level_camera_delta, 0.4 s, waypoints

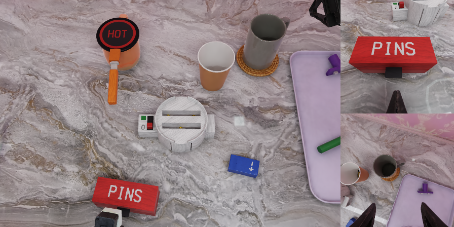R 275 463 441, -17 84 52, 95 -1 32, 64. L -112 680 86, 14 59 79, 99 -1 -17, 0. Camera 723, -2 89 45, 100 2 0

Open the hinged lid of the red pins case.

R500500500500500500501 L500528525500501500500
